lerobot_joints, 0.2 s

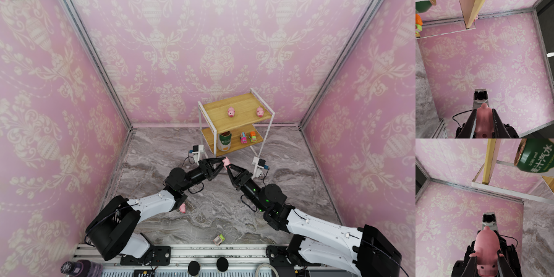R joints 52 63 28 43 10 77, 257 -34 297, 75 65 13, 23 -7 -97, 22. L joints -39 85 36 65 26 -88, 280 -13 300, 40 -88 25, -25 15 96, 19. Camera -101 42 906, 63 1 -77, 0 -100 -1
{"right_j1.pos": 51.8, "right_j2.pos": 63.2, "right_j3.pos": 27.8, "right_j4.pos": 43.5, "right_j5.pos": 10.1, "right_j6.pos": 76.9, "right_grip.pos": 23, "left_j1.pos": -38.7, "left_j2.pos": 85.2, "left_j3.pos": 36.2, "left_j4.pos": 64.9, "left_j5.pos": 25.9, "left_j6.pos": -87.6, "left_grip.pos": 20}

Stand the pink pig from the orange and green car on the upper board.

{"right_j1.pos": 51.6, "right_j2.pos": 63.0, "right_j3.pos": 27.6, "right_j4.pos": 43.5, "right_j5.pos": 9.9, "right_j6.pos": 76.7, "right_grip.pos": 0, "left_j1.pos": -38.7, "left_j2.pos": 85.2, "left_j3.pos": 36.2, "left_j4.pos": 64.9, "left_j5.pos": 25.9, "left_j6.pos": -87.6, "left_grip.pos": 0}
